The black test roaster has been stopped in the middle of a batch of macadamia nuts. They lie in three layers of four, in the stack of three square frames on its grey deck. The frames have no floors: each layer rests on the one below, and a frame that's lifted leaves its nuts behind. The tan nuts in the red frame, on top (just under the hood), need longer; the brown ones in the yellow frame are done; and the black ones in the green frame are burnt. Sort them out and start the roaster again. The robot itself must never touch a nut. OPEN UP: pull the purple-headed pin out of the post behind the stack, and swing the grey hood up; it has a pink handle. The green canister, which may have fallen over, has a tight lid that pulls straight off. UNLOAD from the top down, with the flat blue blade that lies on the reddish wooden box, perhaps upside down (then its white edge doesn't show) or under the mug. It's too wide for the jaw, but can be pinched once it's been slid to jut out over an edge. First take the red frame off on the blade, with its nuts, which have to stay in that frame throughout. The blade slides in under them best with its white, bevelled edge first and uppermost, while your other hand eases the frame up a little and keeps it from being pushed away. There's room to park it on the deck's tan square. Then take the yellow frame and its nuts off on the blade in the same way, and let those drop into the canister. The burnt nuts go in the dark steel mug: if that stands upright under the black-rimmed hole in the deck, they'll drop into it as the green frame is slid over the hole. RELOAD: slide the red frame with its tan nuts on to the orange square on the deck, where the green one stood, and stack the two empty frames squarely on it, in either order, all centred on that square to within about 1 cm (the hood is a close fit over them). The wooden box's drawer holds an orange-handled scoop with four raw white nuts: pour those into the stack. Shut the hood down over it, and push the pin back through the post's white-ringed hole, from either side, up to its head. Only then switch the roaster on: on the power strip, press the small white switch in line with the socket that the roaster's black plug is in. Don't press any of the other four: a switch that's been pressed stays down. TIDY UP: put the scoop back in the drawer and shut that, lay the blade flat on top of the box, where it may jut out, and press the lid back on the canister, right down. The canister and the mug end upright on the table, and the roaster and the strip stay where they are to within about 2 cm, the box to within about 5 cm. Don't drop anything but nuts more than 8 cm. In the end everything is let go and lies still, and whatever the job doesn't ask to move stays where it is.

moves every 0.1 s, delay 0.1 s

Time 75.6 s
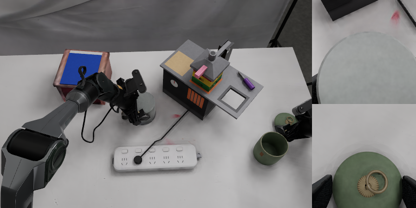C559 R605707353472579554589500546079 L487702364552583520537500407084

R500500500500500500517
R500500500500500500513
R500498502
R501498503
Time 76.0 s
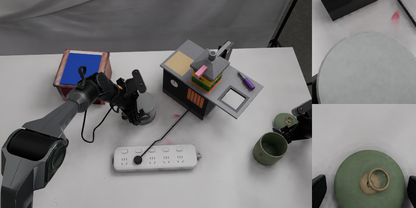C559 R605708353472580553588500547094 L487702364552583520537500407084

R501498502
R501498502
R501492501 L501487499
R501485499 L501474498
R502478498 L504463496500492500490
R502472497 L509456495500486499490
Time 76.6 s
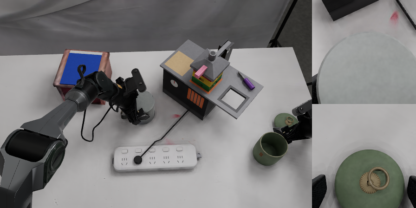C559 R605706352472580553588500547094 L487697363551584520538499408084

R499469496501501501500 L515462493500480498490
R497467496500503502500 L517471491499478497490
R492465494499507503500 L517479491499477495490
R486464492497510504500 L517482491500477494490
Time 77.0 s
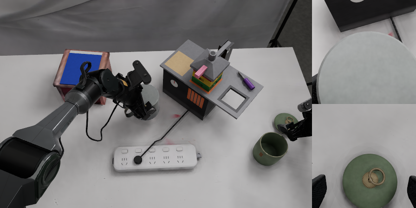C559 R605697351473580553589500545094 L491687360547583529555498417084

R478464489497513505460 L516483493501479492490
R470466488496514506460 L515483495502481491490
R470470489497514506464 L513484496502484492490
R469474489498515505483 L512485496502485491490
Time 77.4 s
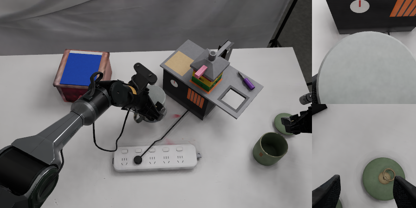C559 R597685346477581553595508530050 L497683357545580540574492433084

R468476489499515505494 L513486496503486491490
R466476489500516505500 L513486496503487490490
R478483494501511504500 L510488499503491493490
R477485493502511505500 L509487498503491492490
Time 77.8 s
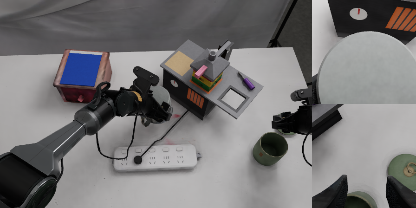C559 R586677342480581555598514515045 L500680355545576546582486444084

R472486492504511505500 L509487497503490490490
R466484490505514506500 L511486496502488489490
R463484488506514508500 L512485495502488487490
R463485487507514510500 L513484494502487486490
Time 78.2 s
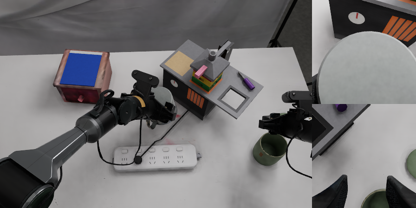C559 R575674338482578559598520503045 L503678353546572552586478454084

R468487489507513510500 L511485496503489487490
R468488488508513511500 L511484495502488485490
R467488486509513513500 L510484495503488484490
R474490489508510511500 L509485496503491486490
